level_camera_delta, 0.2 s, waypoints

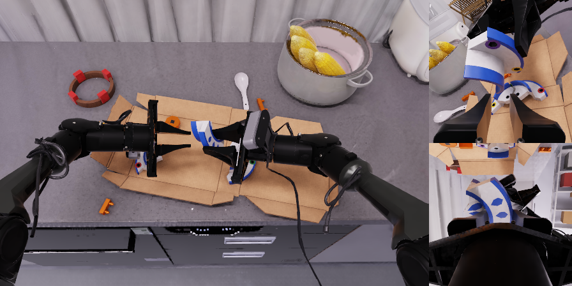R -4 532 327, -95 21 24, -24 0 -97, 35. L -64 559 351, 94 30 16, -1 49 -87, 21. Camera 711, 0 85 52, 100 0 0

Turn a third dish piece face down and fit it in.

R500500501500500500465 L516505504501501500501
